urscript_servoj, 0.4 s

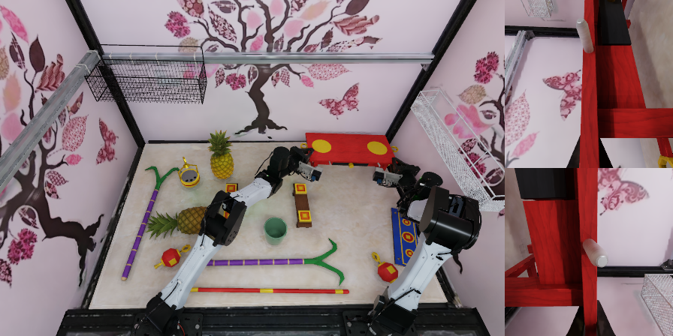R joints -30 123 59 61 -33 -90, 517 -486 141, 100 8 -4, 4 -1 100, 8. L joints -36 157 129 26 16 89, 567 -175 143, 60 -80 -3, -4 1 -100, 8. Camera -118 65 880, 63 -1 -77, -1 -100 0
servoj([-0.5165, 2.1430, 1.0307, 1.0591, -0.5840, -1.5755]) # right
rq_move(232) # right
servoj([-0.6274, 2.7390, 2.2439, 0.4621, 0.2818, 1.5552]) # left
rq_move(233) # left

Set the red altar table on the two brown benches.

servoj([-0.5165, 2.1394, 1.0302, 1.1004, -0.5839, -1.5643]) # right
rq_move(255) # right
servoj([-0.6274, 2.7345, 2.2444, 0.4893, 0.2814, 1.5703]) # left
rq_move(255) # left
